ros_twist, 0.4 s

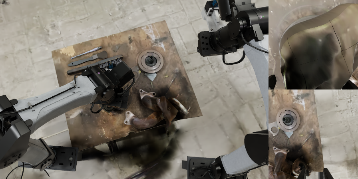R 364 -196 247, 26 14 -96, 22 -97 -9, 26. L 222 100 66, 8 -1 -100, -6 -100 1, 93. Camera 30 5 844, 29 1 -96, 7 -100 1

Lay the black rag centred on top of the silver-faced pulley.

right_twist: {linear: {x: 0.000, y: 0.000, z: 0.000}, angular: {x: 0.00, y: 0.00, z: 0.00}}
right_gripper: {position: 0.026}
left_twist: {linear: {x: -0.004, y: 0.005, z: 0.077}, angular: {x: 0.00, y: 0.00, z: 0.00}}
left_gripper: {position: 0.095}
